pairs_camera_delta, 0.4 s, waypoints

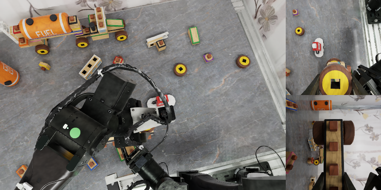R -58 128 572, -69 -70 19, 0 -26 -97, 31. L 3 73 521, 51 13 85, 14 96 -23, 51. Camera 759, 0 -27 -96

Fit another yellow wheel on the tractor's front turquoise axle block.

R: position x=+0 y=+0 z=+0 rotation rx=+0.0 ry=-0.1 rz=+0.0 grip=-31 | L: position x=+3 y=-1 z=+14 rotation rx=-0.4 ry=-1.6 rz=-0.7 grip=-41
